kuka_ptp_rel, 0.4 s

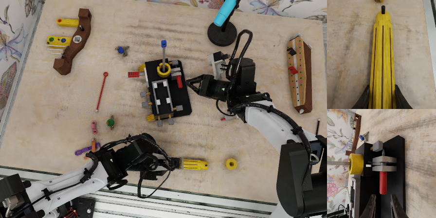R joints 16 121 71 5 -46 34, 440 -50 59, 27 83 -49, 18 -55 -82, 22. L joints -49 94 33 10 24 27, 173 -8 14, 5 -69 -72, -100 -8 0, 30. Camera 159 1 764, 25 4 -97, 13 -99 -1

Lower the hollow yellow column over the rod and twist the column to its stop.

R: PTP_REL {A1 -0.95, A2 -2.10, A3 -1.25, A4 -2.54, A5 -0.86, A6 -3.70}
R: GRIP(21.4)
L: PTP_REL {A1 1.87, A2 -5.81, A3 6.89, A4 -13.17, A5 0.60, A6 -3.80}
L: GRIP(0.0)
